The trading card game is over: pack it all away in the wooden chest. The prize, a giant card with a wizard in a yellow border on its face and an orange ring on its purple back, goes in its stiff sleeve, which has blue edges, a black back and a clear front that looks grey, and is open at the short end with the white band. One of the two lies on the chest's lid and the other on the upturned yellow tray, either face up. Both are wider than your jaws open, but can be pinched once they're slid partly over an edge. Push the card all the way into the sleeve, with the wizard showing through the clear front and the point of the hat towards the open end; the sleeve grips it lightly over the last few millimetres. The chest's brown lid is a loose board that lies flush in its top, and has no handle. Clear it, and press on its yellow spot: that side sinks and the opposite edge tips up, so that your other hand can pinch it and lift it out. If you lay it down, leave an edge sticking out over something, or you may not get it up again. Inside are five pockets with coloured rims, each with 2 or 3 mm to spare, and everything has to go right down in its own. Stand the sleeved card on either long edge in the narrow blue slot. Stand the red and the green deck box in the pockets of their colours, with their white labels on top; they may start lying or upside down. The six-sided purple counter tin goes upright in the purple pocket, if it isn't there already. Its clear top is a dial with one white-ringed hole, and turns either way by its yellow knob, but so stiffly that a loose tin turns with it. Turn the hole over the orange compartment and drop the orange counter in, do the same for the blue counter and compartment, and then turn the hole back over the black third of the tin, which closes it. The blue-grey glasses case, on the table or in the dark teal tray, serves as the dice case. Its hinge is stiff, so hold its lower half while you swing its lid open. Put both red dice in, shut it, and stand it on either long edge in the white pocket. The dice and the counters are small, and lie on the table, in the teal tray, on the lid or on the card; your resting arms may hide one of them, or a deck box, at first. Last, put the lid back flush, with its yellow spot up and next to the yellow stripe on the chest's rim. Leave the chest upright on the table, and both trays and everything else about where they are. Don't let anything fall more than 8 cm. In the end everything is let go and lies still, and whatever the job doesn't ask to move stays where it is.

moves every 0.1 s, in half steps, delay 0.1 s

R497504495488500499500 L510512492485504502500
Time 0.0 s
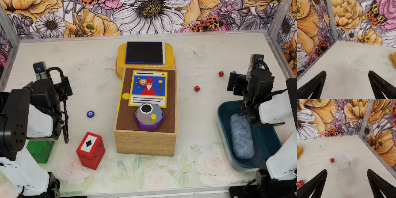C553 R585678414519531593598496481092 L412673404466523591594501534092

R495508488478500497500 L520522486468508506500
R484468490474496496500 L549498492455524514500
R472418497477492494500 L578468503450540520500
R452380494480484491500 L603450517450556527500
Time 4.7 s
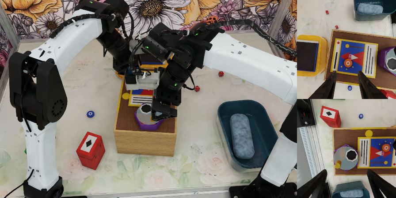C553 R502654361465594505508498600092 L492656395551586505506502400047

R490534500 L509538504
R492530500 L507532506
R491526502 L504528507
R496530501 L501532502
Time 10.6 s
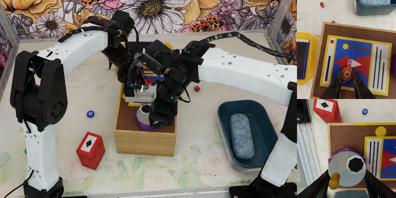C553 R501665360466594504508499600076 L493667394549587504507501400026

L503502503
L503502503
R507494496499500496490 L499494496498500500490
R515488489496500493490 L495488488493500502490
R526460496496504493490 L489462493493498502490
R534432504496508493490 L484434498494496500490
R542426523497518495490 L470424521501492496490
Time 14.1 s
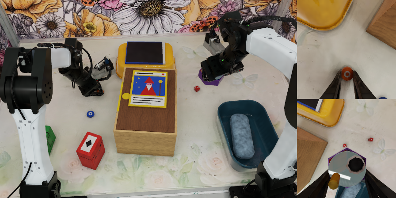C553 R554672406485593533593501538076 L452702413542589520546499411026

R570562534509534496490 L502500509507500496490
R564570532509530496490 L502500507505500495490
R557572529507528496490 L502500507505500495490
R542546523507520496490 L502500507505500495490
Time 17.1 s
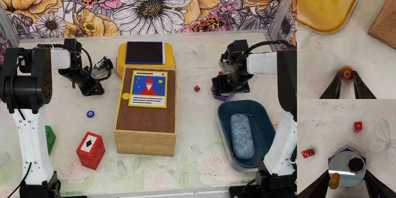C553 R569700410496594535599499515081 L453703415544587523546501411032

R498494501
R492490508 L497500497
R492490508 L497500497
R492490508 L497500495
R492490508 L497500497
R492490508 L497500495
R494490507 L497500495
R496490507 L497500495
R496492507 L497500495
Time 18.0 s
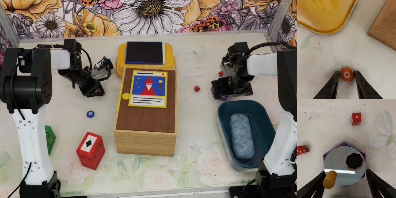C553 R570701408497594533599498514087 L453703415545586524545501411038

R497494505 L497500495
R497496503 L497500495
L497500495
L497500497
L497500495
R502490492496502499500 L497490487493500502500
R503480486492502498500 L497480479489500503500
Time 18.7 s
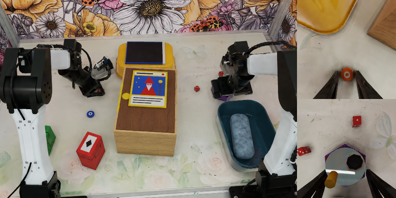C553 R570701409496594534599498515087 L453703415545586524545501411038

R501456494495504497500 L493450471484498504500
R501438502499506496500 L489418468480494505500
R487430536508512494500 L489378468476482506500
R471432565516514492500 L491340477477470509500
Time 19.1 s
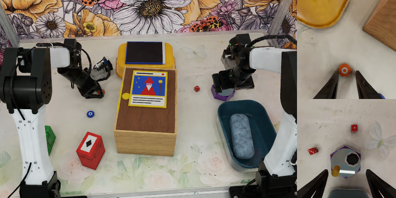C553 R569690412497593536599498514087 L452700410542590513547491412038

R447448588521516491500 L506320477478452513500
R437470598523518489500 L519322466475436518500
R429498594519522490460 L542352447470426519462
R423506592520524493460 L554378441472418522462
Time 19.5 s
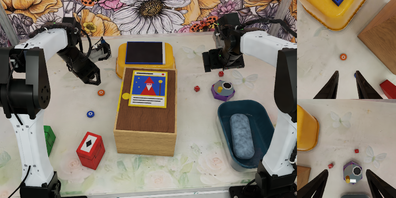C553 R557679427500587549599494511068 L454678408530594512568487428016

R417500595527524499460 L552402441478420521484
R410494595533524500460 L546414449486422521500
R404496587534524504461 L537422458496430517500
R397500584533522506481 L533424465502436515500
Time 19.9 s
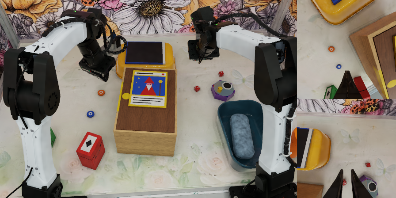C553 R540676440502580560600494504000 L464672400515599506589489455000

R398506570531520508500 L530428470507442512500
R403508560527518507500 L529428476510448511500
R430512542521516505500 L524432479513454507500
R451514533516512504500 L521434481515460506500
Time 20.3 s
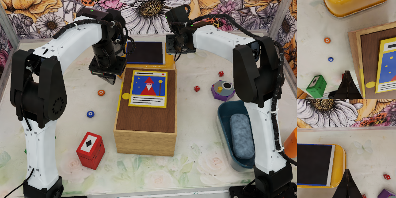C553 R524675447500573569600498502000 L470670396506600506597495474000

R482518522510512500500 L517440482515466506500
R497518520508510500500 L516440483516472504500
R502520517506510500500 L515440489515480499500
R502520515504508499500 L512440493515486498500
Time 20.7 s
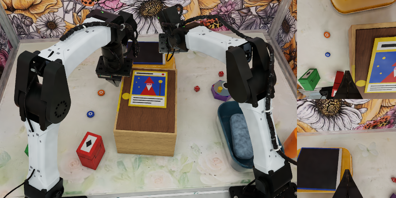C553 R519675449500570571600500501000 L474669392499600507599501489000

R502522515504508499500 L507440498516492496500
R502522515505508497500 L504442499514494495500
R503520513504508499500 L502442500514496495500
R502512509502506499500 L501442502514498495500
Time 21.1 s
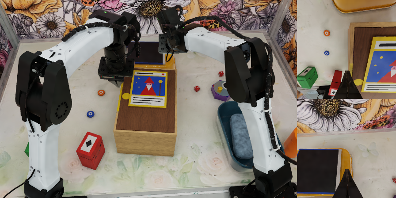C553 R520677450502570571600499498000 L474668392499600507600502492000

R499500504 L501444502514498495500
R498494501 L501446502514498495500
R496496501 L502452500513498497500
L502470499509500498500
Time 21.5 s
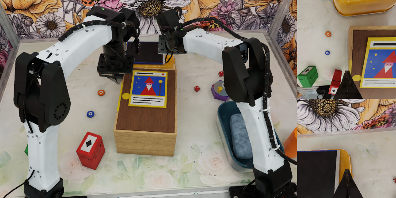C553 R520677451503569572600499496000 L474663392501599512600500493000

L502490499
L500504500
L500508502
L500506502
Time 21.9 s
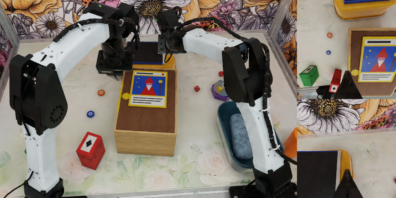C553 R520677451503569573600499496000 L475660392501599514600500492000

L500506502
L500506502
L500506502
L500506502
L500506502
L501506502
L501506502
L502506500
L501506502
L502504500
L500504502
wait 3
R498504501502498500500
R495506503
R493518504
R490530506503498503500
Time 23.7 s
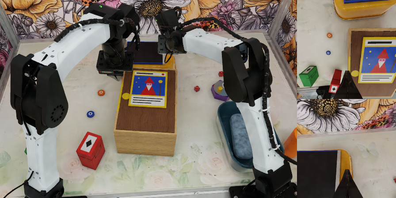C553 R520678451503569572600499496000 L475661392501599514600500492000

R489542503
R490548500502498500500
R489546495498500500500
R489538493
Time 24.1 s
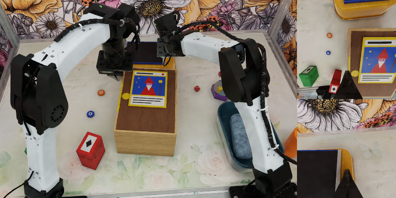C553 R519682451503569573600499497000 L475661392501599514600500492000

R481526493498502500500
R472514495
R462506497500504498500
R456508495
